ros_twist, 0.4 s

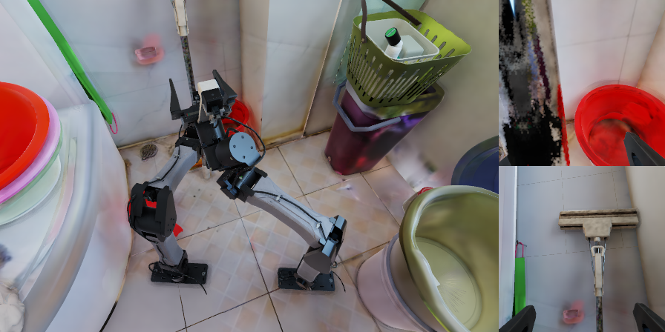R 288 105 637, 75 34 56, 46 -89 -8, 92. L 544 190 303, 95 17 -26, 17 -98 -5, 78. Camera -133 -32 957, 55 3 -84, 5 -100 0

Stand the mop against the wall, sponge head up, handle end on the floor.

right_twist: {linear: {x: 0.000, y: 0.000, z: 0.000}, angular: {x: 0.00, y: 0.00, z: 0.00}}
right_gripper: {position: 0.092}
left_twist: {linear: {x: -0.090, y: -0.025, z: 0.024}, angular: {x: -0.01, y: -0.02, z: 0.00}}
left_gripper: {position: 0.078}
